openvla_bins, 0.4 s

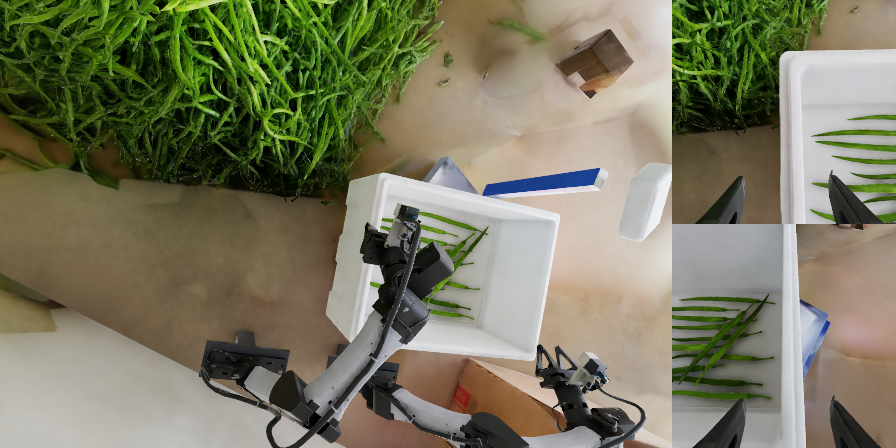R 565 334 959, -4 -77 64, 94 19 28, 57. L 101 13 817, -12 -59 80, 94 18 27, 57. Camera 1189, 27 4 -96

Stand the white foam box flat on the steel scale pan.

128 128 128 128 128 128 161 128 128 128 128 128 128 161
